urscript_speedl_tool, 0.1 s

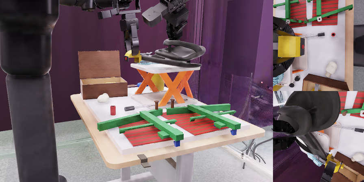R 144 27 942, 12 71 69, -62 -49 61, 6. L -18 95 1045, 11 99 3, -38 1 93, 54. Camera 336, 0 24 97, 100 0 0

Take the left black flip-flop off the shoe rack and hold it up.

speedl(in_tool([0.000, 0.000, 0.000, 0.00, 0.00, 0.00]), a=5) # right
rq_move(255) # right
speedl(in_tool([0.000, -0.013, -0.003, 0.01, 0.02, -0.02]), a=5) # left
rq_move(219) # left
